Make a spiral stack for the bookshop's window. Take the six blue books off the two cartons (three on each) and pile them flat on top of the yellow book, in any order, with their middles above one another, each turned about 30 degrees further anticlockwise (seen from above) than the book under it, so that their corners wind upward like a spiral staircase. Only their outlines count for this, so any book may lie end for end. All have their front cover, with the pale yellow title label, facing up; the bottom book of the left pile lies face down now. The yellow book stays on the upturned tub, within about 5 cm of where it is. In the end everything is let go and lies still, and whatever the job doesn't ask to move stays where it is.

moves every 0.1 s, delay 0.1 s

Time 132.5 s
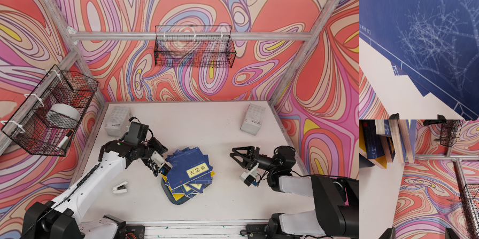C550 R557660335408504539496400501044 L484663336553577536441563450034

L501503496
L501503496
L502504492
L503505489
L502505489
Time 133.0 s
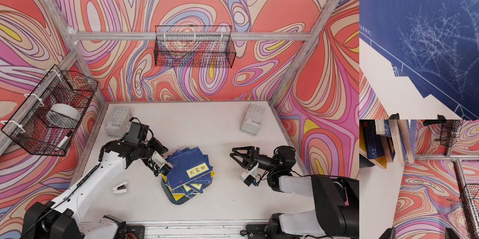C550 R557660335408504539496400501044 L485663336553577535441563450034

L502504490
L502504491
L502504490
L502504490
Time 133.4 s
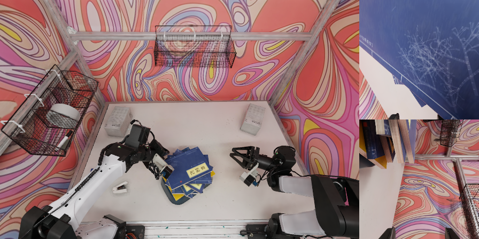C550 R557660335408504539496400501044 L486663333554577535441564450034

L501504490
L501505491
L500506493
L499507494
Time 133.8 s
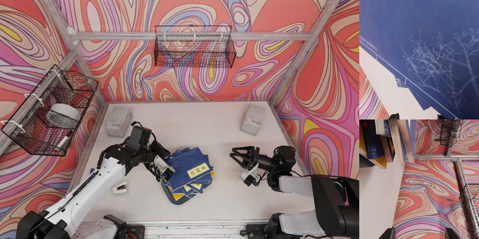C550 R557660335408504539496400501044 L487662332554576536442564451034

L498507494
L498507494
L498507494
L498507495
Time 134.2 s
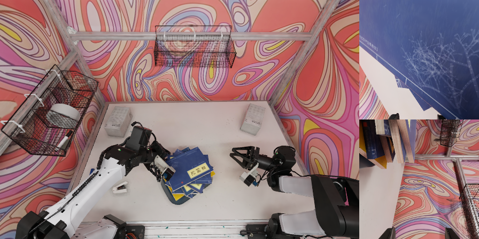C550 R557660335408504539496400501044 L487662331554576536442565451034

L498507495
L499506496
L499505497
L499503498
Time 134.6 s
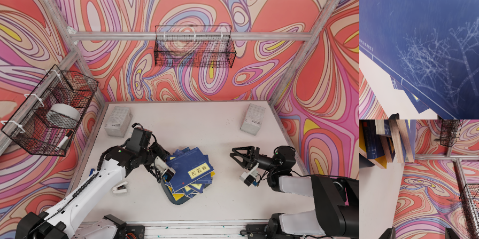C550 R557660335408504539496400501044 L487663331553577536442564449034

L499502499
hold
hold
hold
